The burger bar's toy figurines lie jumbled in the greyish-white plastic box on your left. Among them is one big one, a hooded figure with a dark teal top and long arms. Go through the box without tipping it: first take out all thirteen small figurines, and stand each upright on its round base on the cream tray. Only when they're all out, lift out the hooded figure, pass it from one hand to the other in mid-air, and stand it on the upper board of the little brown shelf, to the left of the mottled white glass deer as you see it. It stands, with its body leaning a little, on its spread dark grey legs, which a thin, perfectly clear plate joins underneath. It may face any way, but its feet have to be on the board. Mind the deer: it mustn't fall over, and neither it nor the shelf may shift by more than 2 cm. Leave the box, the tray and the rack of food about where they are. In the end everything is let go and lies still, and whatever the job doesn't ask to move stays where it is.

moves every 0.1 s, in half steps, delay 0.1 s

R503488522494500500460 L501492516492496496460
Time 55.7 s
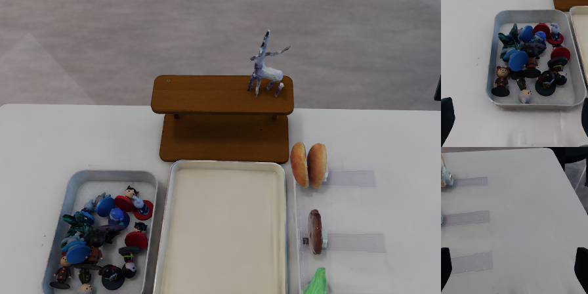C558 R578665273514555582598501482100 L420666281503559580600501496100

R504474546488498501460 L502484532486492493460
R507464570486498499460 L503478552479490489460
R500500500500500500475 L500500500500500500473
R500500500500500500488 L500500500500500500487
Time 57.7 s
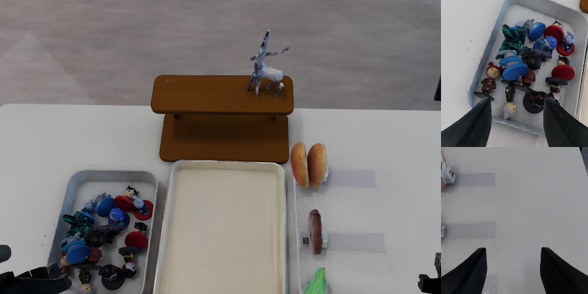C558 R577661301507575566600499491042 L421670301500579562595481524040

R443502555496472502500 L508520580494494504500
R434504547496470502500 L516524581497504512500
R428504544498470502500 L520528583497510518500
R449500531500480500500 L515514559501508514500
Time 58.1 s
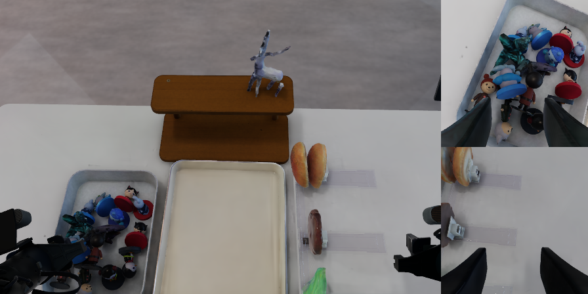C558 R568663309496578563600500506042 L422675313496583556595486528040

R447502527500480500500 L525516555501512514500
R437506529498478502500 L537524556501516514500
R426510534498474502500 L547532566501522516500
R447506525500480502500 L534522548503516512500
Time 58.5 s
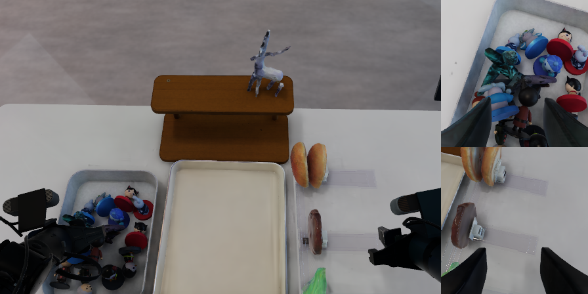C558 R559665313488580559598500519042 L426681321492585553597496522040

R453508522498484500500 L534522540502512506500
R455506522500486500500 L536524536502508502500
R453508524500486500500 L538528534500508502500
R461508522500488500500 L534524530500508500500
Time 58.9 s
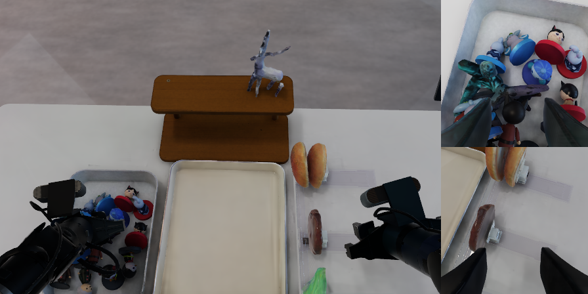C558 R551668317483582555596501528042 L431687327491585551599501516040

R467504520500490500500 L529518527502506500500
R473502515500492500500 L525512523
R479500513502494502500 L521510519502504498500
R483500513 L517508515
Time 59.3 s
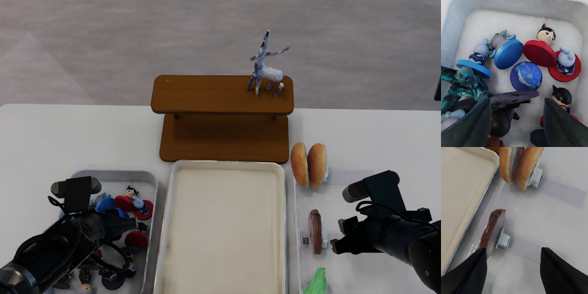C558 R546670320481583552595501533042 L434691330491586550599502513040

R485500513502496502500 L517508513502502498500
R485500511 L517508513
R485500511500496500500 L517508513500500498500
R485500511 L515506513
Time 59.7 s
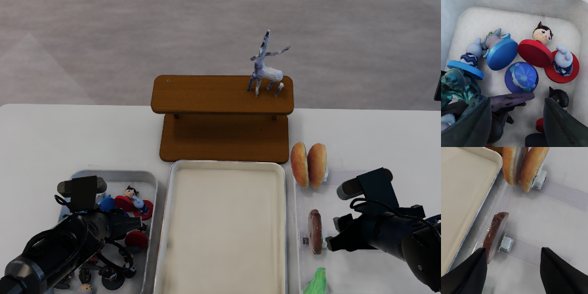C558 R545671321480583552594502534042 L436694331492587549599502513040

R488498509 L512502509
R492496504 L510498507
R494494504 L508494508
R494492502 L508494508
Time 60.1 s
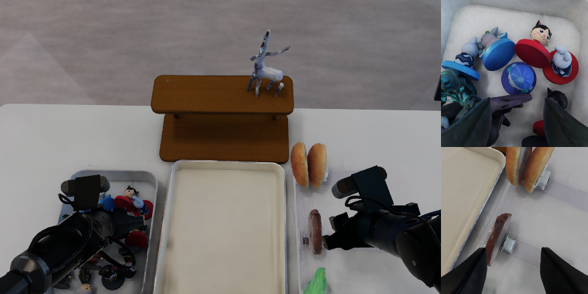C558 R544672322480584551594502535042 L436695332491587548599502514040

R496492502 L508494508
R496494502 L508496506
R496494504 L506496506
R496494502 L504498504
R498496502
